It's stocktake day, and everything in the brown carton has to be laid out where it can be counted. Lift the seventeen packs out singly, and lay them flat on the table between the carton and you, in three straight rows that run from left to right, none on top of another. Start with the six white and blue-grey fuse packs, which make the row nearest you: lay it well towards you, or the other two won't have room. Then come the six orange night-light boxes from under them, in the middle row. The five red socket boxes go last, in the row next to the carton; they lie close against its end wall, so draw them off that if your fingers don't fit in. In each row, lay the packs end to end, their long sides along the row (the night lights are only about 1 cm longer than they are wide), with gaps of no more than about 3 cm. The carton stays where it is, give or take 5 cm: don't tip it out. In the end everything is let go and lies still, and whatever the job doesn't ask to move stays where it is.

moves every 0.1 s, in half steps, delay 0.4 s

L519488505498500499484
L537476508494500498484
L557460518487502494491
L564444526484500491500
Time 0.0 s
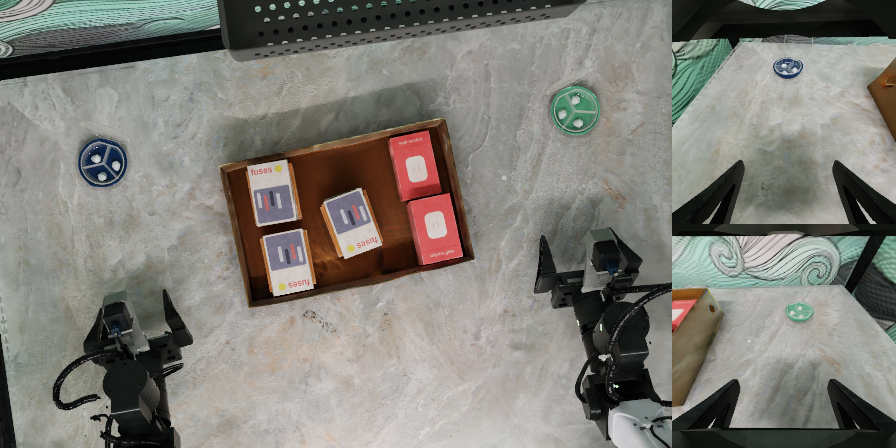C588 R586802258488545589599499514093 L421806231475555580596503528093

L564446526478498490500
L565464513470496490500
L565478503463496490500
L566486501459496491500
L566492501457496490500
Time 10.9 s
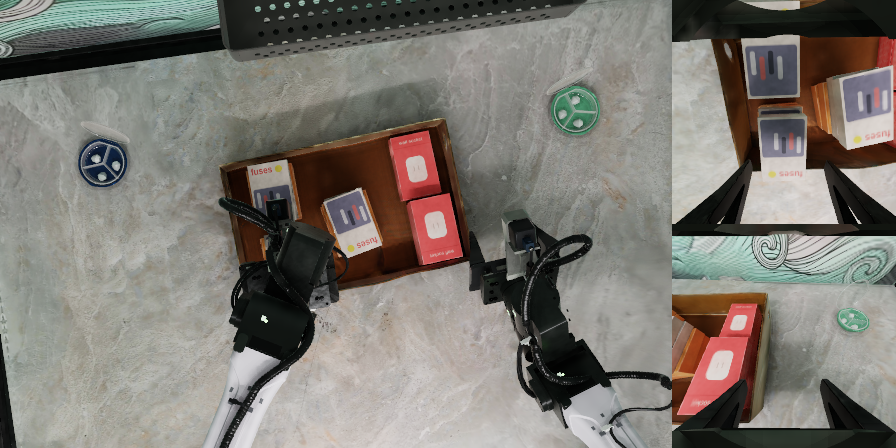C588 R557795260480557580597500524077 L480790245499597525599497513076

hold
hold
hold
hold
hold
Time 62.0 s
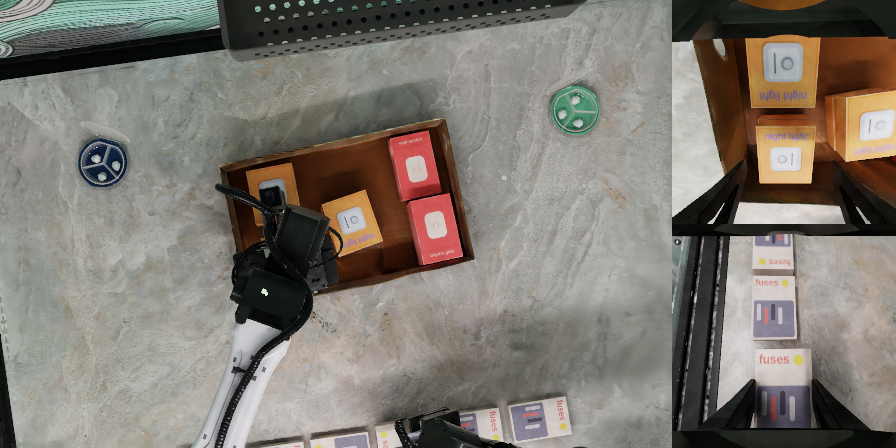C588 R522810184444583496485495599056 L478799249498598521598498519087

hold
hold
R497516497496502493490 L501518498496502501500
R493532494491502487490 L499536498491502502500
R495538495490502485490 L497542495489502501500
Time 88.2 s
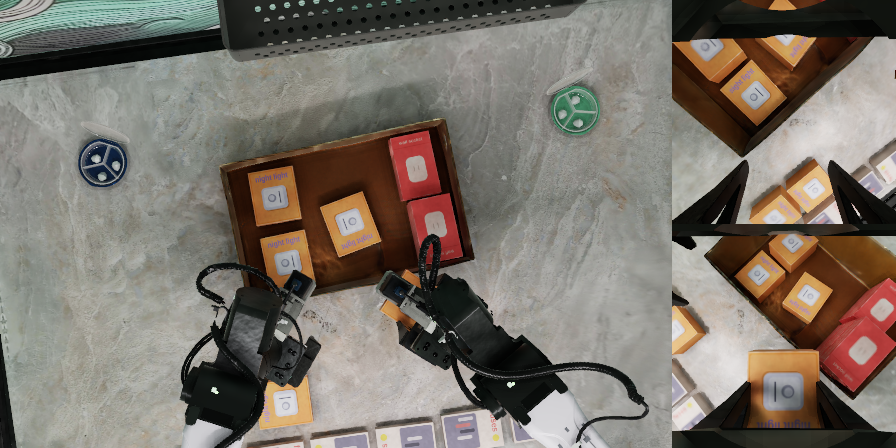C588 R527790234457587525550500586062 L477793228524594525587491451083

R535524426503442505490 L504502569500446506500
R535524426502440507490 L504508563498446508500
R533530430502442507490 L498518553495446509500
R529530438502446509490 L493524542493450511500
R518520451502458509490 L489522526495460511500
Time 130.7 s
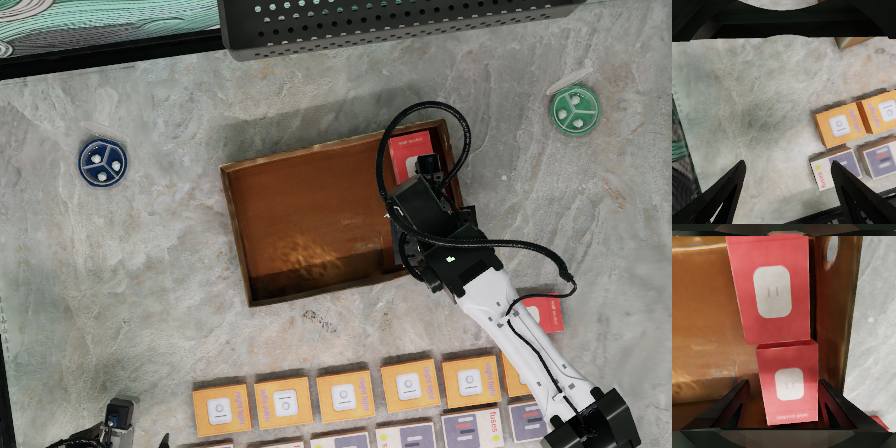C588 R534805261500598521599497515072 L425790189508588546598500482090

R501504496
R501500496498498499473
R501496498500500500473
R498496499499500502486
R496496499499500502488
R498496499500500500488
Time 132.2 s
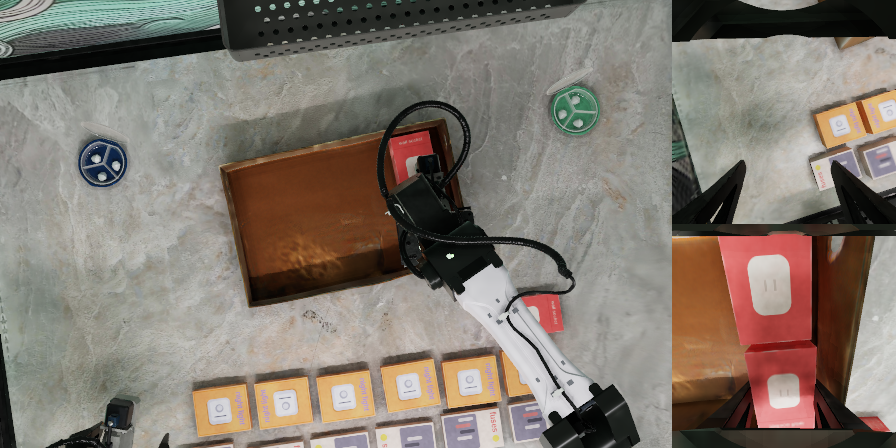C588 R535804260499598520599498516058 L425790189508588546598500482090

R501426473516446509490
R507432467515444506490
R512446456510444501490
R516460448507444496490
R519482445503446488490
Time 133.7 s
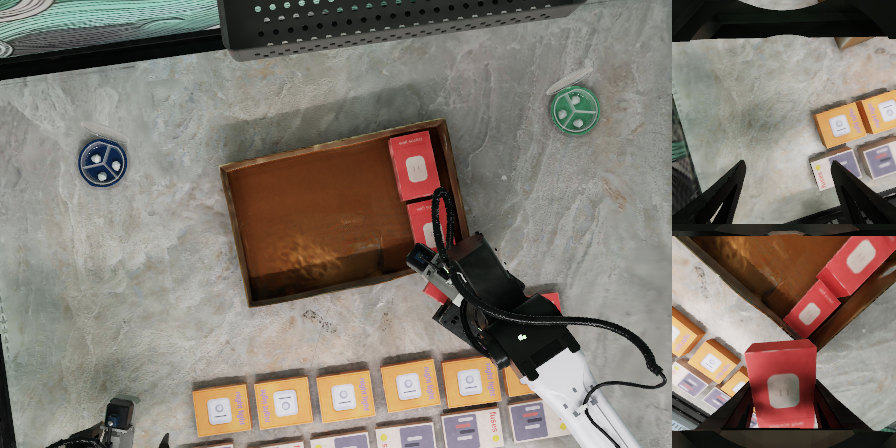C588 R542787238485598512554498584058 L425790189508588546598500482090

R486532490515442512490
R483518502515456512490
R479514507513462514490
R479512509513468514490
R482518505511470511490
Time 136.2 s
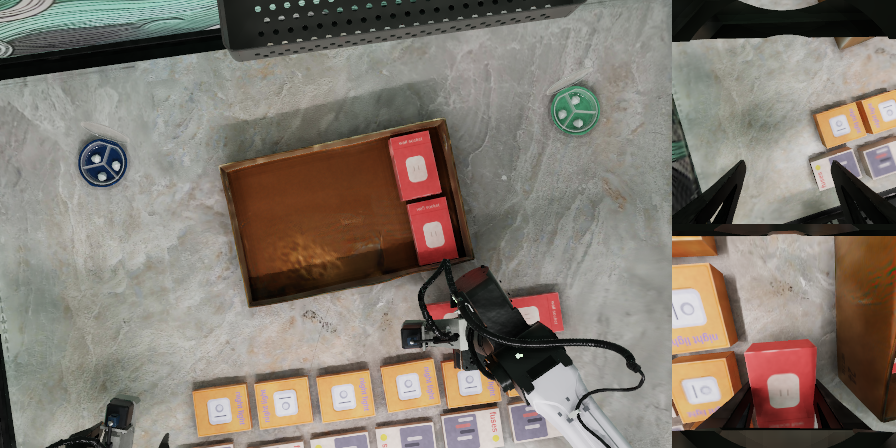C588 R542807228476597507492491599058 L425790189508588546598500482090

R503514497495500496490
R506530493491500495490
R509540488484500489490
R511546484481500487490
R510538486484500489490
R506524491489500493490
R503510497495500496519
R502506499497500497519
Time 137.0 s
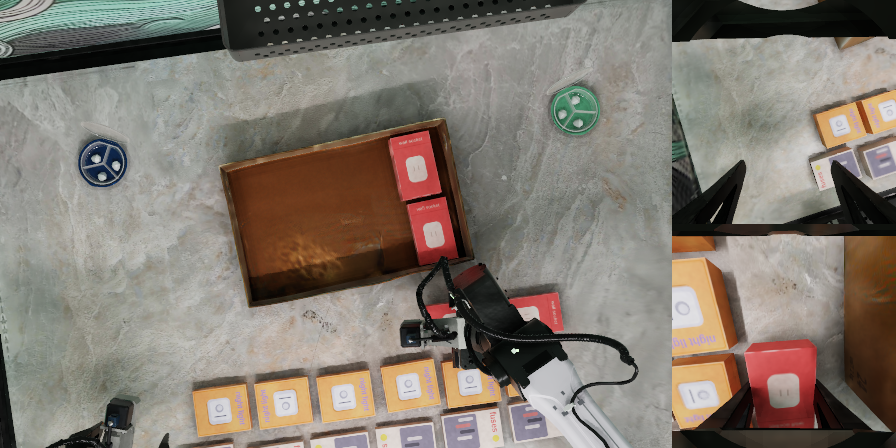C588 R542811227478598503491495599058 L425790189508588546598500482090

R502506499497500497514
R502506499
R502506499
R502506499
R503480497498500499500
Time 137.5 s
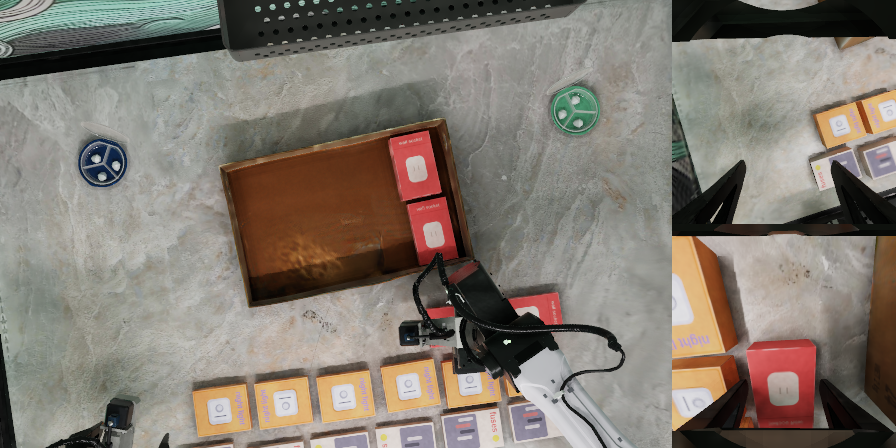C588 R543814226481598499491499600075 L425790189508588546598500482090

R502452494502500501500
R499416502503510505500
R495388509504520507500
R487390532503534511494
R486412544499546512494
R486442552495554511500
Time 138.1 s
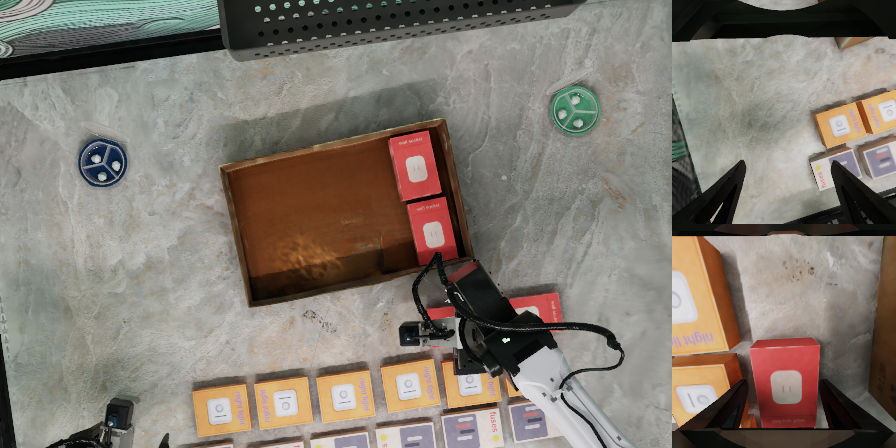C588 R544813225482598497491501600075 L425790189508588546598500482090

R482460557493556511500
R476474564492558512500
R473478569496558515500
R472476573500558516500
R470474579503558519500
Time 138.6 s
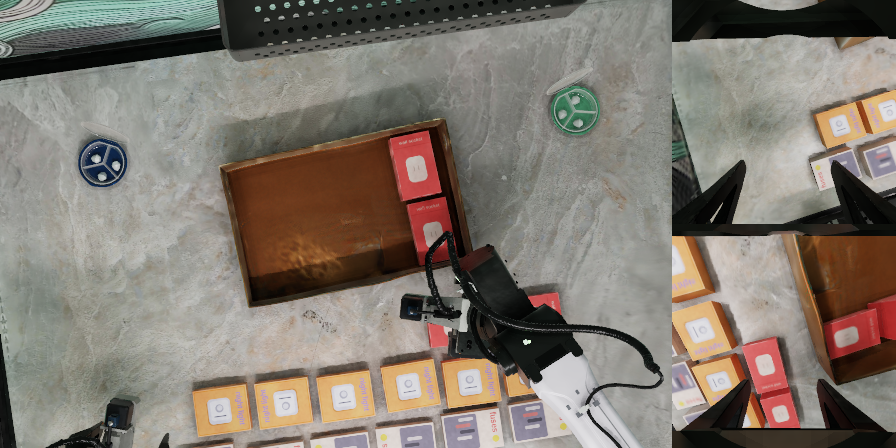C588 R540795235475596507512496599070 L425790189508588546598500482090

R466474586507558521500
R467474592509560521500
R466476594511560522500
R469476597515560521500
R473476600518560517500
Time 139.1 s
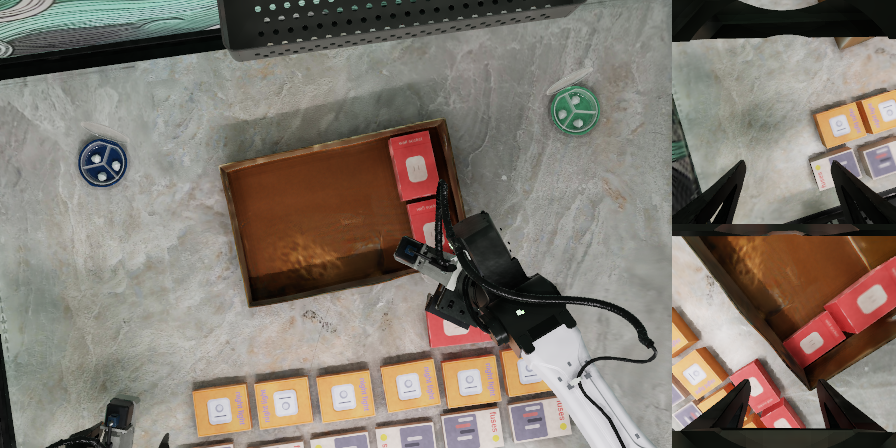C588 R536792247470594514544501590070 L425790189508588546598500482090

R474474605520562518500
R473476609521562516500
R473478607521562514500
R480494604520564510500
R483506593519562505500
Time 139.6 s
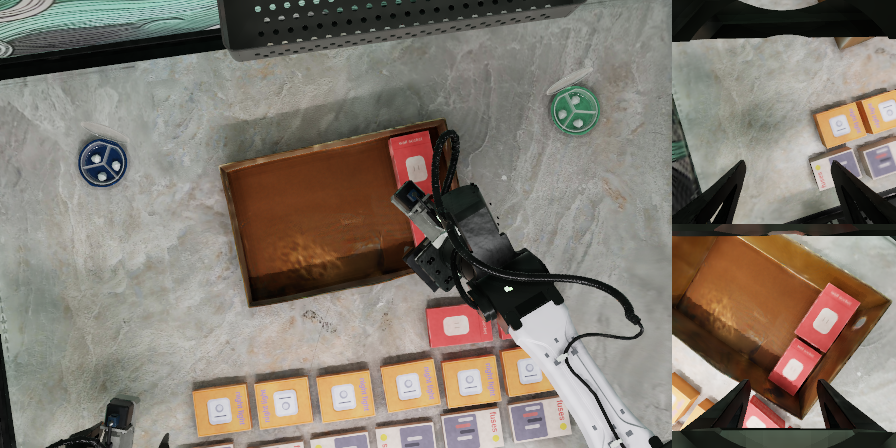C588 R531790261467590527570505571070 L425790189508588546598500482090

R489506570516548502500
R499514549514540502500
R507512537513534499500
R508514533513530499500
R505522526509526496500
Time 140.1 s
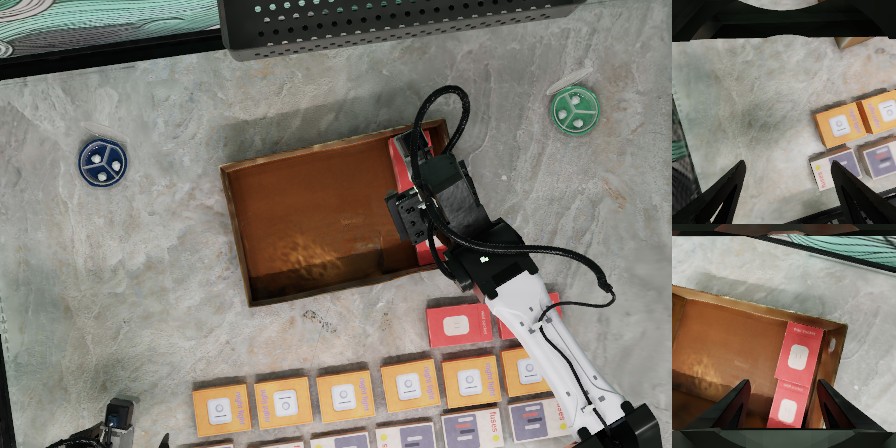C588 R527792277474587542589505544070 L425790189508588546598500482090

R502520521509522496500
R504518518507518496500
R504512518509514498500
R504512518509512498500
R504516516507510496500
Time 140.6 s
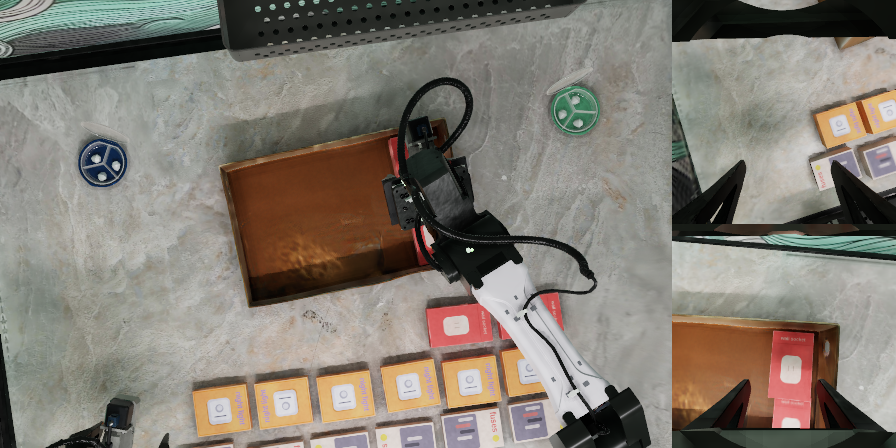C588 R528796280482587547595504530070 L425790189508588546598500482090

R506520514505508495500
R507518512505508495500
R505512512507508496500
R505506514507508496500
R505504514509508498500
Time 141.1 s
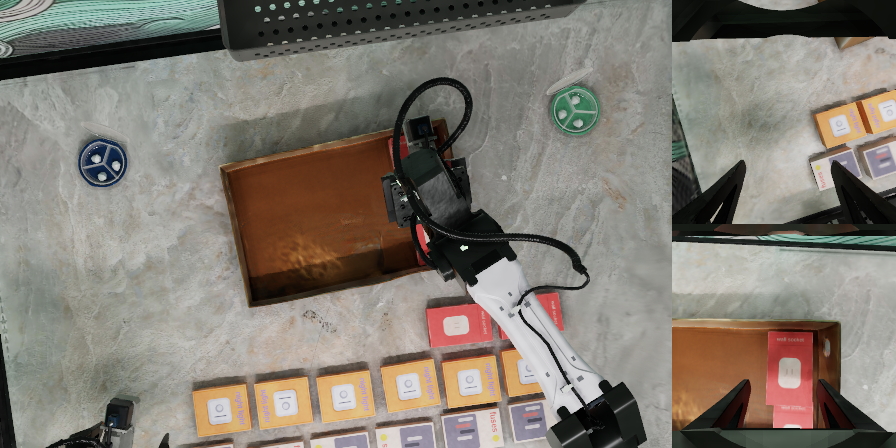C588 R528799280484587547596504526070 L425790189508588546598500482090

R503504513509506498500
R503504513507506498500
R503500511507506498500
R501498511505504497500
R498498506
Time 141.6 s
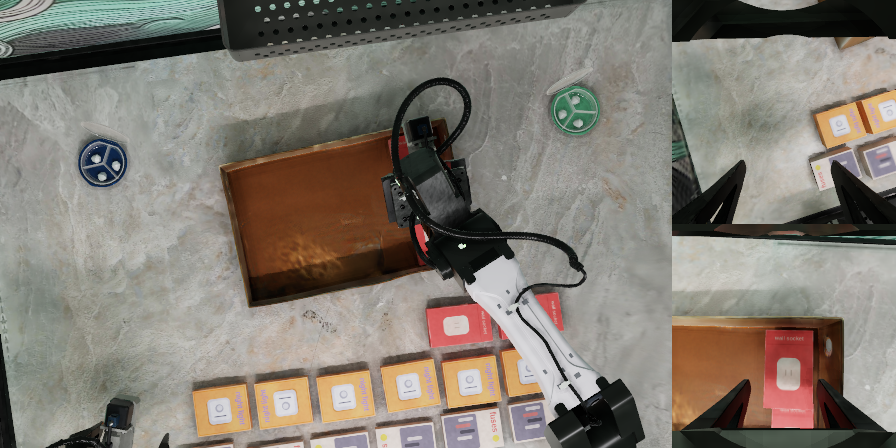C588 R529801280485587547597503525070 L425790189508588546598500482090

hold
R496496501
R496494501
R498494501
R498494501
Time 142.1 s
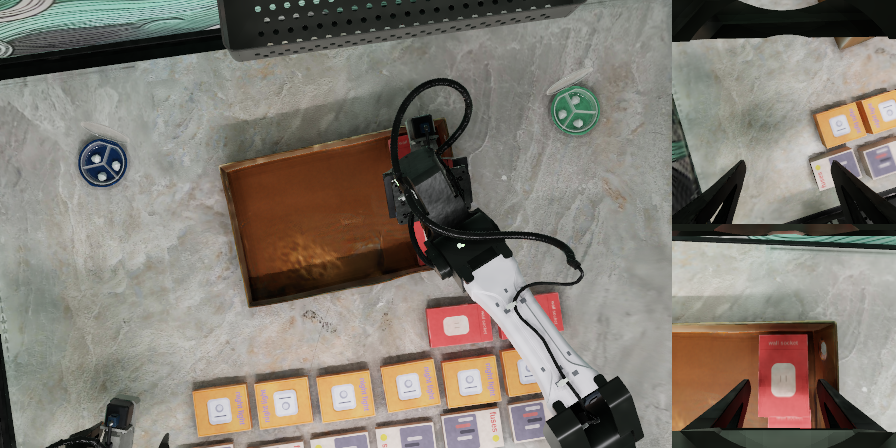C588 R530801282488586549597501523070 L425790189508588546598500482090

R499494502
R499496502
hold
hold
hold
hold
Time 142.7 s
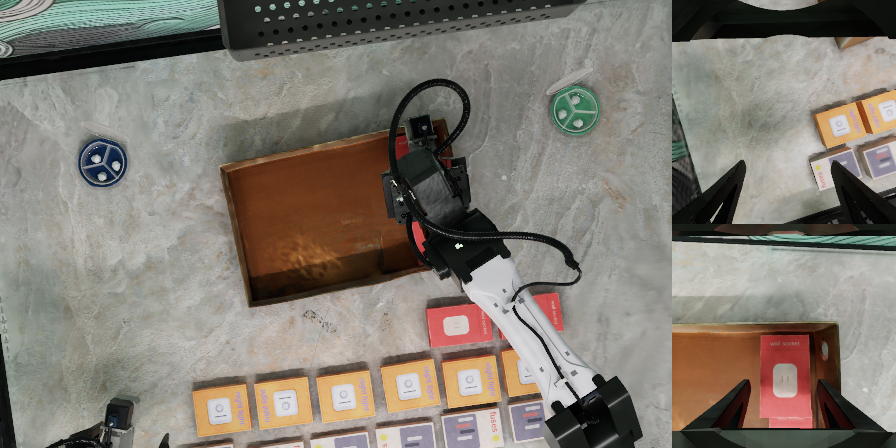C588 R529801282488586550597501523070 L425790189508588546598500482090

R501504498
R499508498
R499516496496500499500
R499524496
R499530496494500498500
R499528496
R499524496496500499500
R499518496
R499514496
R499512496
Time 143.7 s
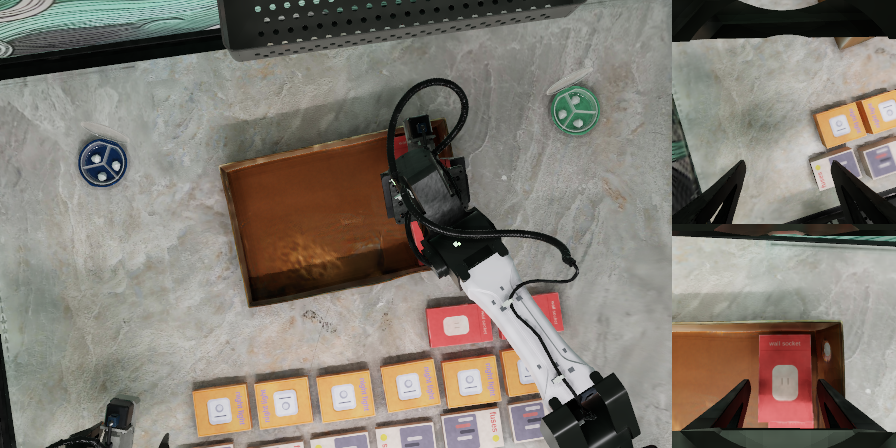C588 R529803282489587549597500523070 L425790189508588546598500482090

R499514496
R500514494
R502514494
R502512494
R499508496
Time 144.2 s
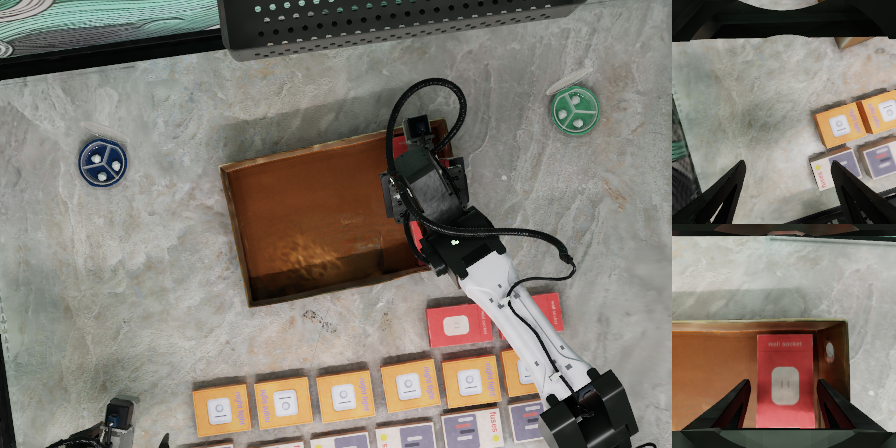C588 R529804282489587548597500523070 L425790189508588546598500482090

hold
R499502498498500499475
R498500499498500499475
R498500499498500499487
R498500499498500499494
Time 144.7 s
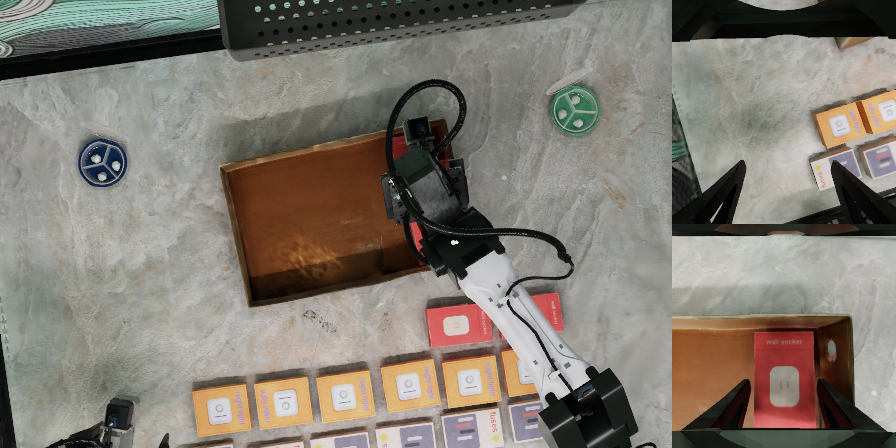C588 R529806281489587548597500523070 L425790189508588546598500482090

R498500499498500499494
R498500499498498499494
R499478498503498503504
R499454498507498504500
R499418496514498508500
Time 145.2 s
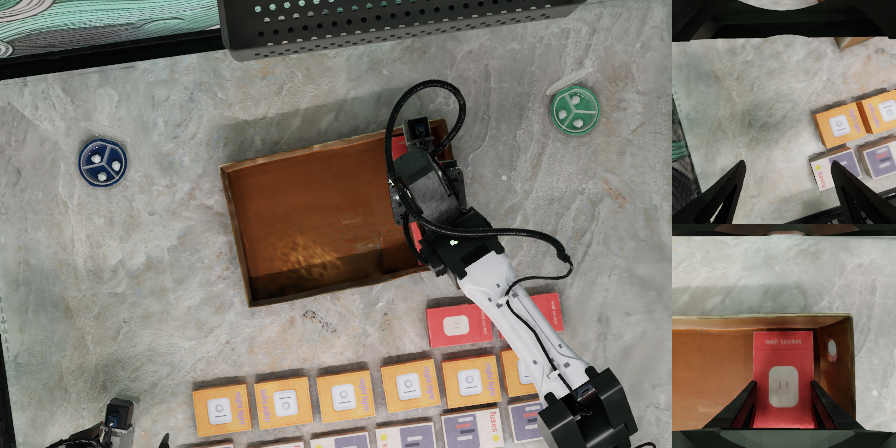C588 R529806281489587548598500522052 L425790189508588546598500482090

R498380491521498514500
R496350482526486518500
R498328479530474519500
R496340470528462518500
R493364463525454515500
R490400445518448509500
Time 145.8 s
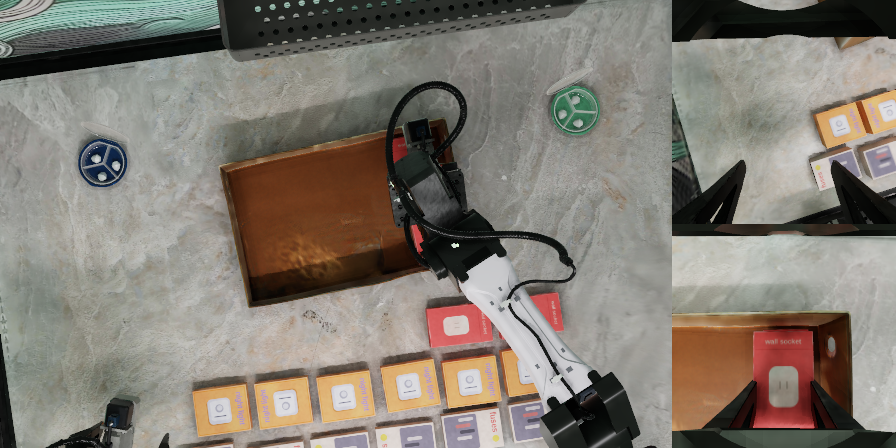C588 R529803280488587548597501523052 L425790189508588546598500482090

R489422435514446504500
R487438426511446499500
R487444420507446496500
R488454414506446493500
R483464408503444490500
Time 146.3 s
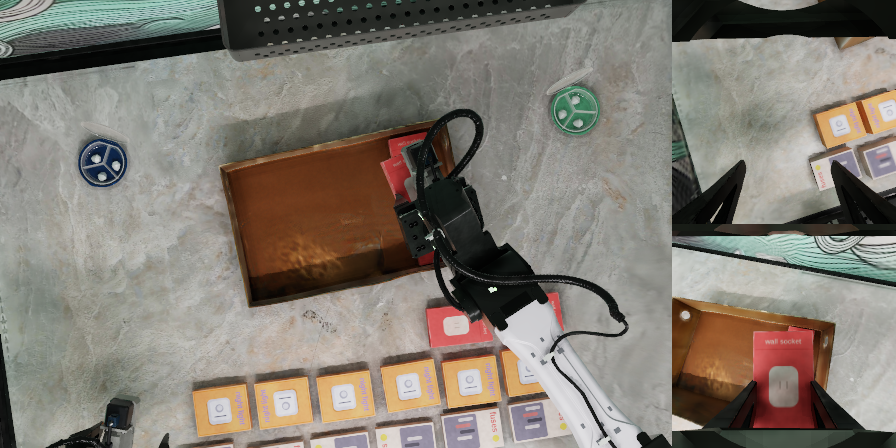C588 R527783272470581550589506545052 L425790189508588546598500482090

R485472405503444488500
R487476403503444488500
R491482402505444489500
R493482405506444491500
R492486407508444494500
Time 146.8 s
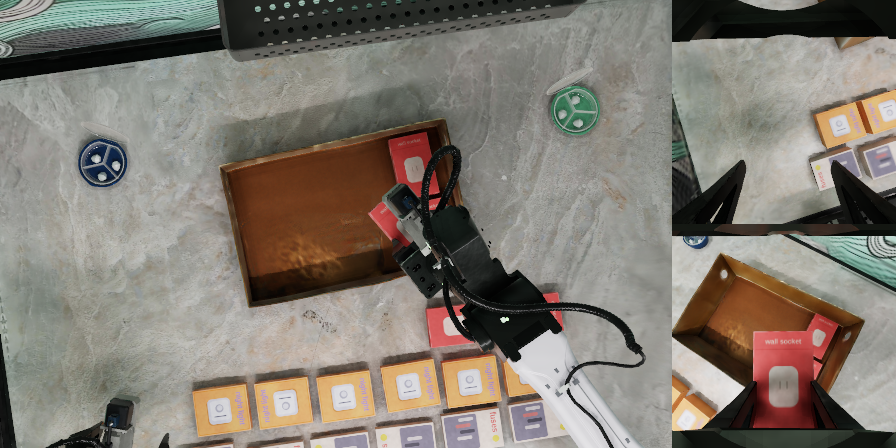C588 R524781258461584537572503570052 L425790189508588546598500482090

R494488409509446496490
R493498413508446500490
R492504417510446503504
R492516429511444507500
R490524444512444509500
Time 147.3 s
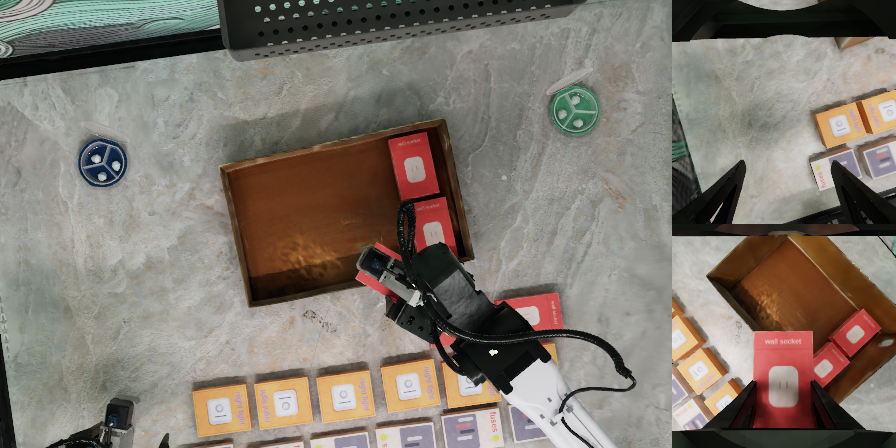C588 R521784242460589522546499589052 L425790189508588546598500482090

R491532464513444514490
R491530481513446514490
R488516491512456516504
R488518497511464513500
R494524498507472512490
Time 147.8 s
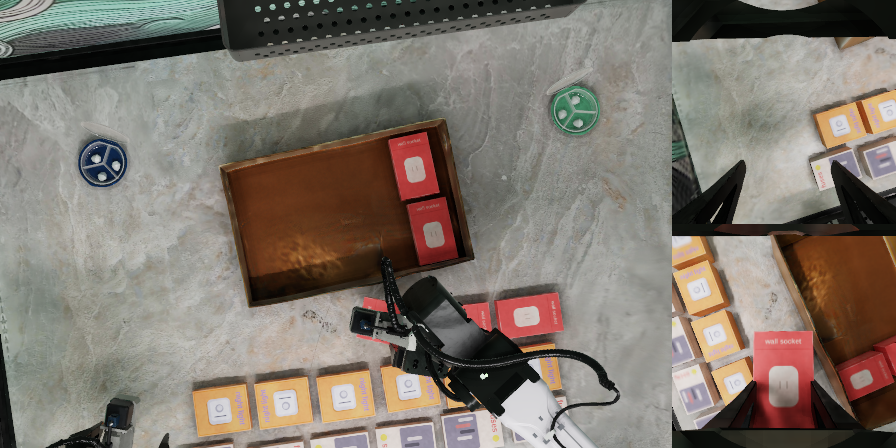C588 R520794227460591507516499599052 L425790189508588546598500482090

R498526499506476510490
R500522500504480509504
R498512499504484509500
R498506499504488509500
R499506498502492509490
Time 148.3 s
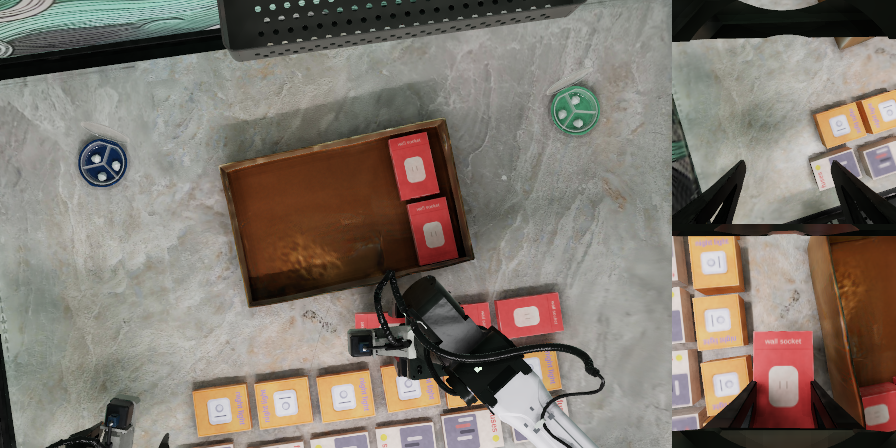C588 R519801224456590500493496600052 L425790189508588546598500482090

R501508498502494509490
R502512499500494506504
R502510499500494506500
R502502499500496506490
R501496498502496509490
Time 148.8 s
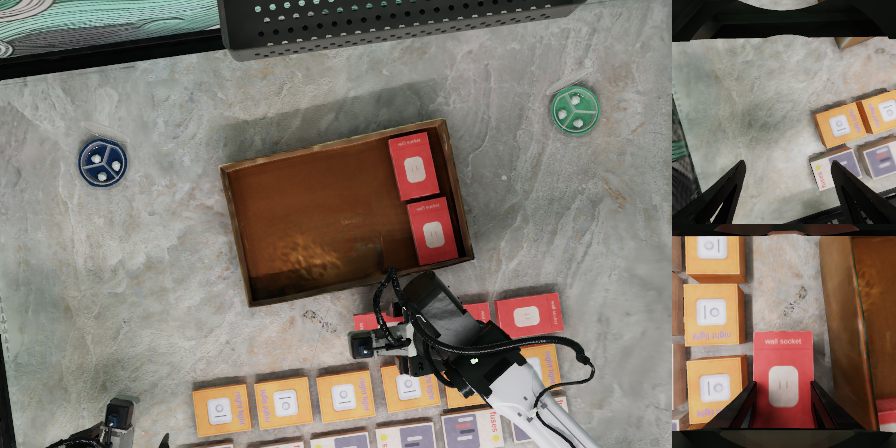C588 R518805225455589499487495599052 L425790189508588546598500482090

R501492498502496509504
R501490498500496508500
R501490498500496506490
R501490496500498506490
R501490496
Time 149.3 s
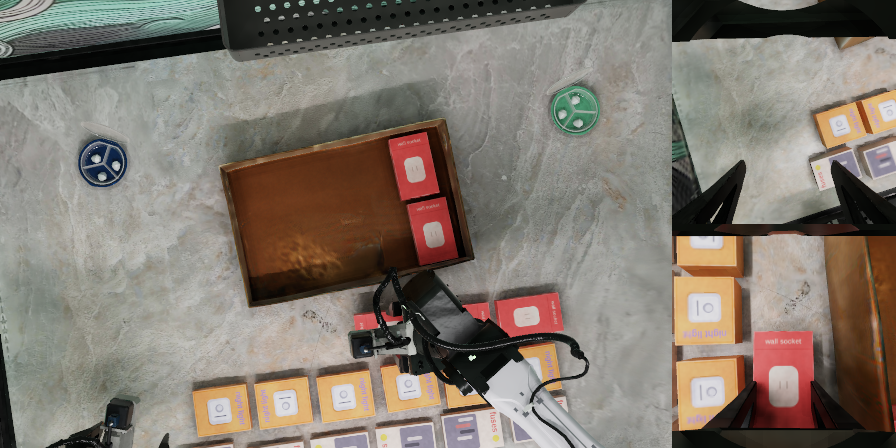C588 R518808225455589498486495599052 L425790189508588546598500482090

R501488498501498504504
R497484503
R497484503503500503490
R498488501
R498494501
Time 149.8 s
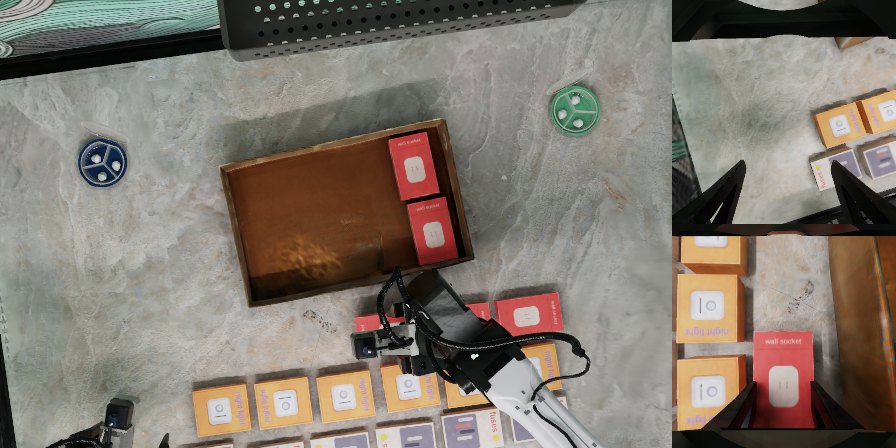C588 R519809224454589496484496599052 L425790189508588546598500482090

R498498501500500500504
hold
R498500501501500498490
R501516498497500495490
R503530497494502492504
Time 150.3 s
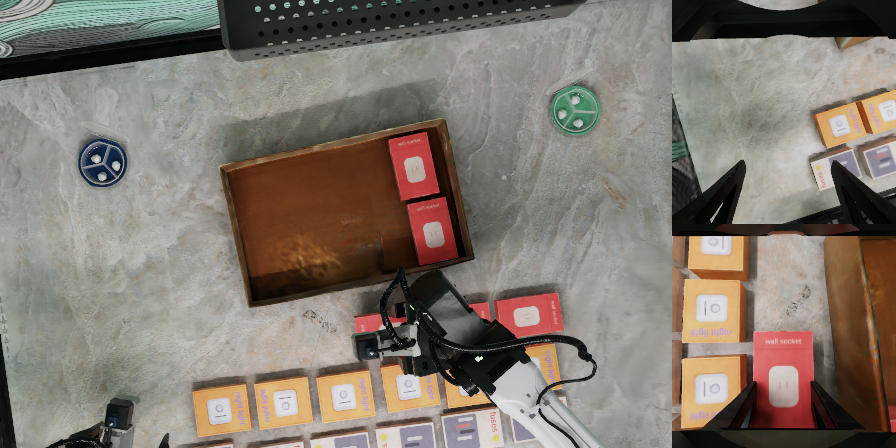C588 R519807224452588497484494599052 L425790189508588546598500482090

R508540494489502489500
R513548491485502486490
R512548493485502486490
R510540492489502489490
R507528496492500492517
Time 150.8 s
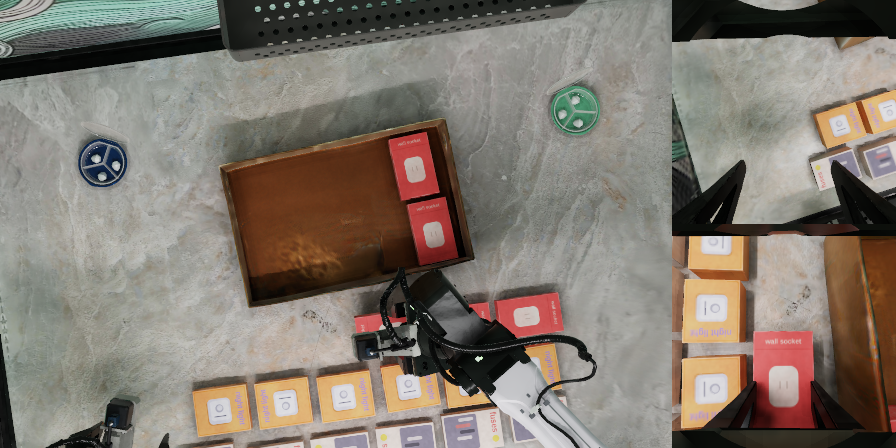C588 R519807224452588497484495599052 L425790189508588546598500482090

R505522495495500495517
R505520497495502495512
R505522495495502495500
R505522495495502495500
R505520495495500495500
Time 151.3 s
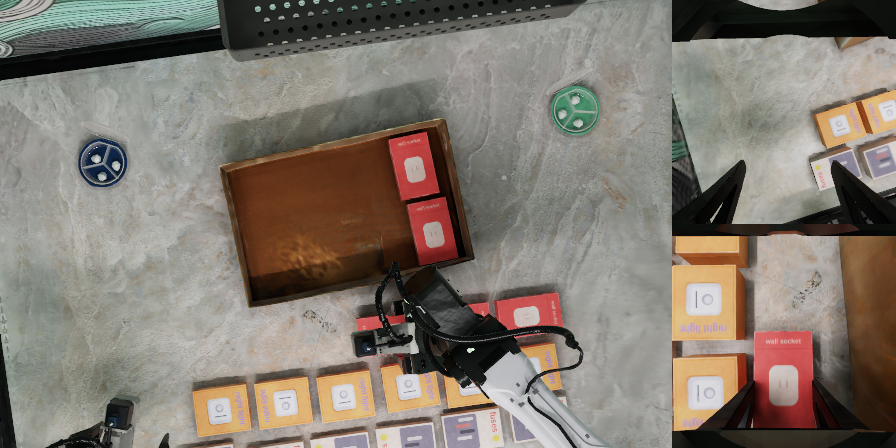C588 R520812223456590493484500599062 L425790189508588546598500482090

R504496501497510495500
R502466507501518496500
R501442511504532495500
R502422515508544492500
R503412519509552490500
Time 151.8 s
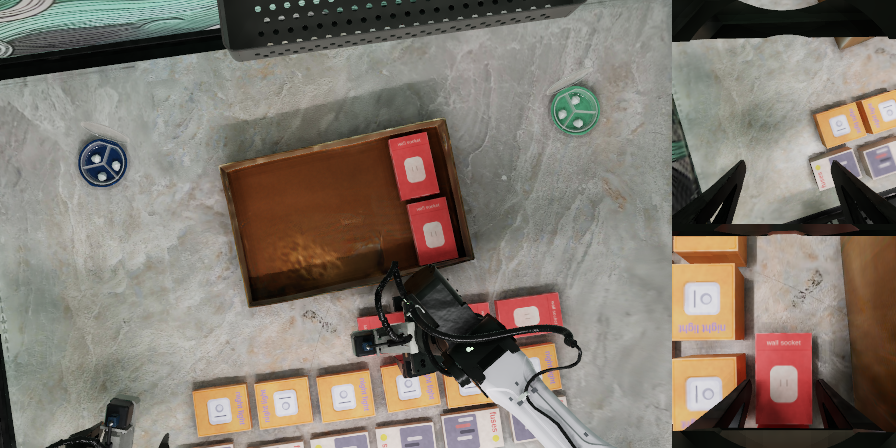C588 R520813223456590492484501599068 L425790189508588546598500482090

R506414522507556489500
R514426533506560487500
R521436539504562486500
R522442548502562486500
R522448556501562488500
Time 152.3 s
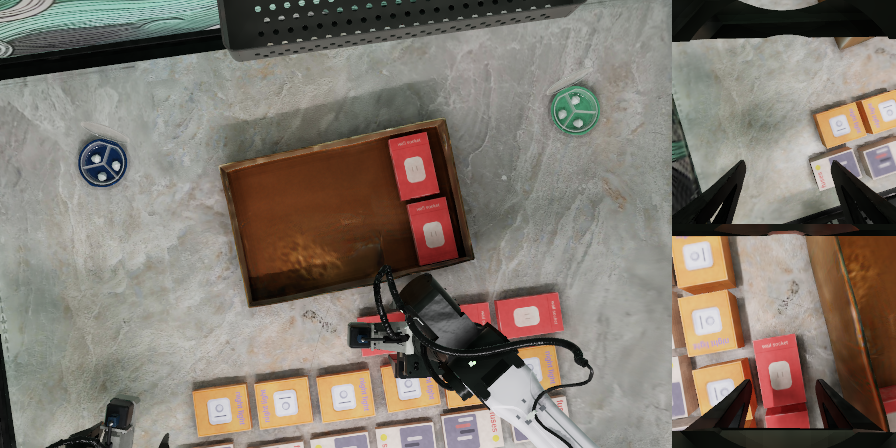C588 R519803225458591502503500600068 L425790189508588546598500482090

R524462563501562490500
R528482566499564489500
R531500569496564491500
R530500574498564493500
R527502578499564496500
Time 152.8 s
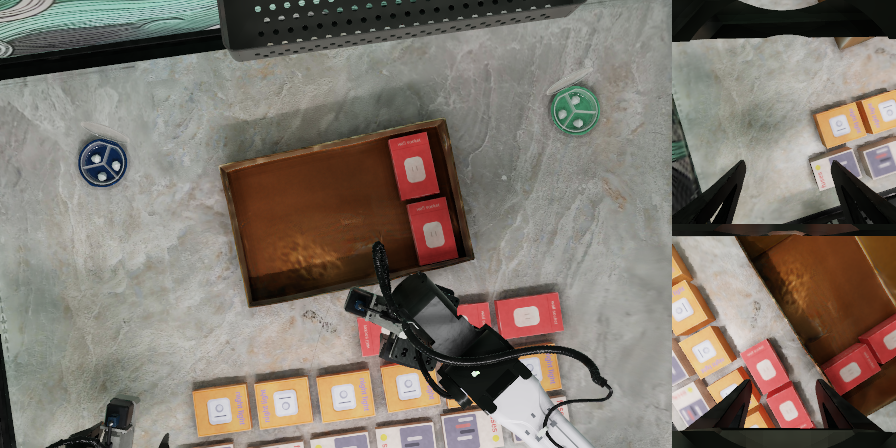C588 R519790233464592517536497593068 L425790189508588546598500482090

R525504577501562496500
R524514573502562494500
R526522571501562490500
R529530568499562487500
R533536563498562485500
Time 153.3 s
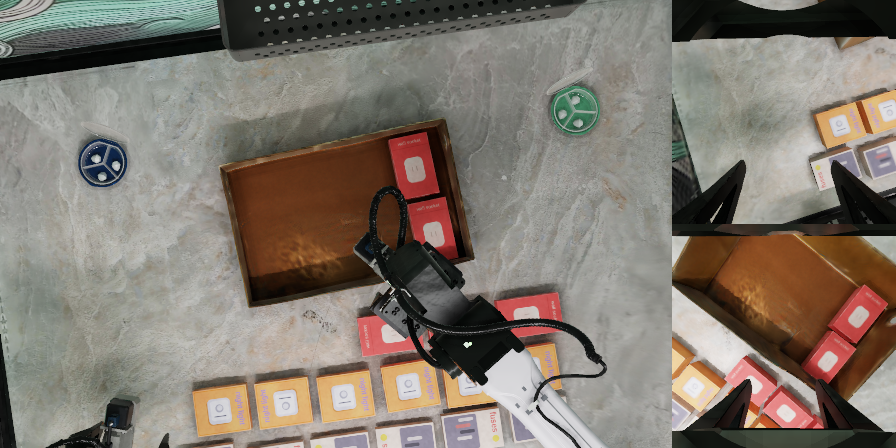C588 R521789245472593525566500575068 L425790189508588546598500482090

R540542552495562482500
R542544543491560479500
R538530527495546482500
R544528512495538482500
R547526502495534482500
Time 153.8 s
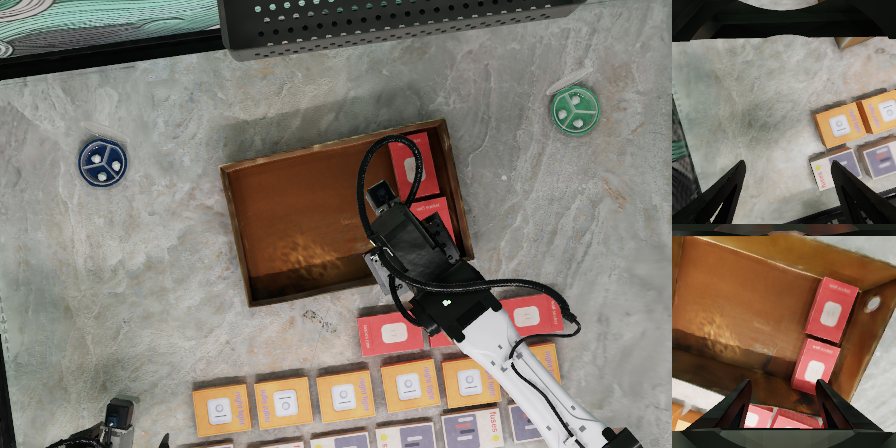C588 R522794257485594530588499548068 L425790189508588546598500482090

R542524507496530482500
R539526509496526482500
R533520507498520485500
R532514505499514487500
R529510506501512488500
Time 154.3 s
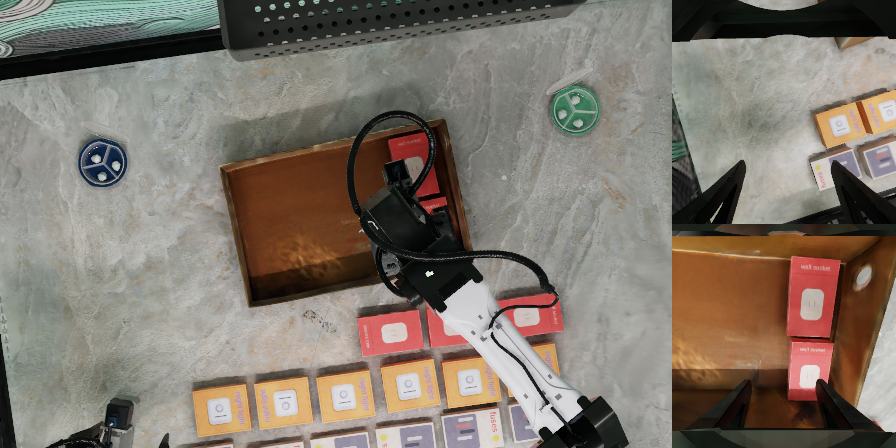C588 R526801260498597525596495527068 L425790189508588546598500482090

R531512506501510488500
R532518505500508485500
R532522503500508485500
R531522500500506485500
R529518500500506485500
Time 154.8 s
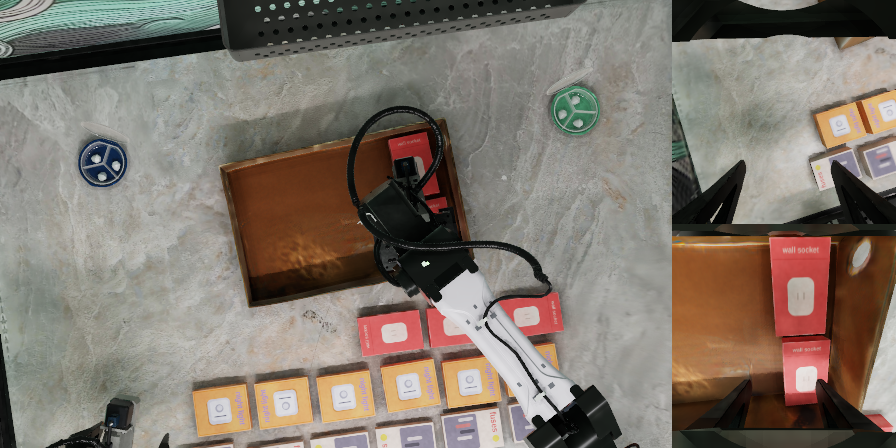C588 R528804260502597522598493519068 L425790189508588546598500482090

R529514502501504488500
R526512503501504488500
R526512503501504488500
R524510504503504488500
R520510503501504490500
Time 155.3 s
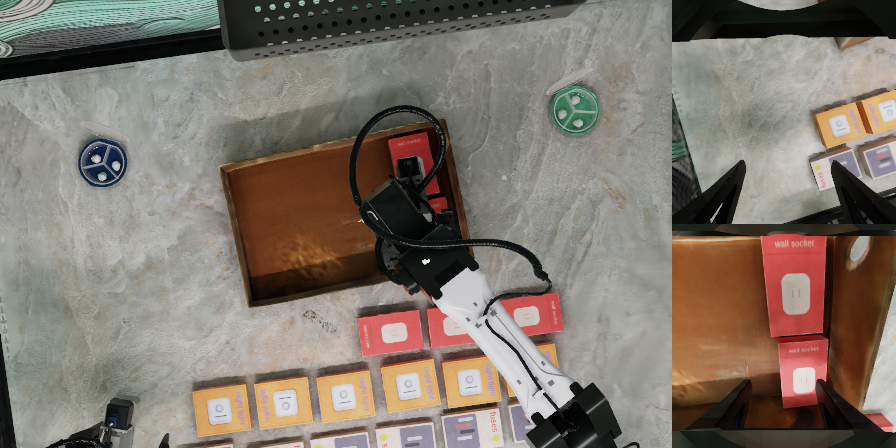C588 R529805260504598521598493517068 L425790189508588546598500482090

R514508502500502492500
R508504500
R504500499
hold
hold
